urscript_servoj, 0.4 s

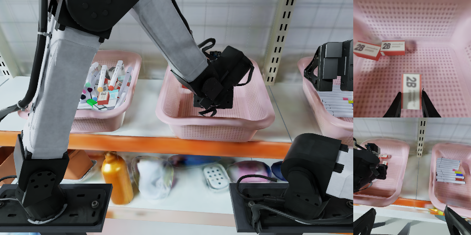R joints 55 8 53 -91 42 36, 108 -271 234, 84 3 -54, 3 -100 -1, 92. L joints -56 120 63 9 -36 -36, 346 -108 24, 79 -11 -60, -12 -99 3, 25. Camera -246 -16 425, 78 2 -62, 1 -100 -2
servoj([0.9553, 0.1474, 0.9170, -1.5887, 0.7354, 0.6356]) # right
rq_move(0) # right
servoj([-0.9856, 2.0967, 1.0910, 0.1516, -0.6333, -0.6310]) # left
rq_move(185) # left

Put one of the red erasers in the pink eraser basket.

servoj([-0.9889, 2.0961, 1.0862, 0.1374, -0.6527, -0.6312]) # left
rq_move(214) # left
